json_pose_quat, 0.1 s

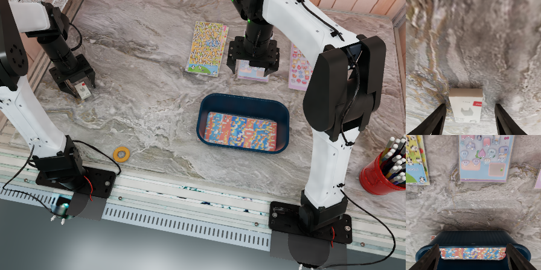R 343 -99 121, 4 -2 -100, 3 -100 2, 79. L 268 384 14, -12 -12 -99, 72 -70 0, 58. Camera -145 -60 725, 42 8 -91, 18 -98 0
{"right": {"position": [0.343, -0.099, 0.121], "rotation": [0.008, 1.000, 0.015, 0.020], "gripper": 0.079}, "left": {"position": [0.268, 0.384, 0.014], "rotation": [0.033, 0.917, 0.389, -0.078], "gripper": 0.058}}

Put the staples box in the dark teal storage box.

{"right": {"rotation": [0.008, 1.000, 0.016, 0.020], "gripper": 0.080}, "left": {"position": [0.267, 0.385, 0.012], "rotation": [0.035, 0.917, 0.388, -0.084], "gripper": 0.053}}
